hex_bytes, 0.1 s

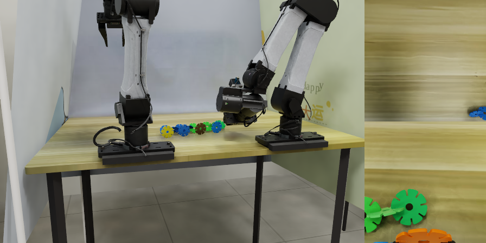R 164 215 1041, -22 44 87, 97 0 24, 38. L -222 -40 1067, -8 90 43, 98 -2 22, 51. Camera 262, 0 21 98, 100 0 0

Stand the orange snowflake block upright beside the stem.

7A38578337CE7FC7DAA70800800800800800800764
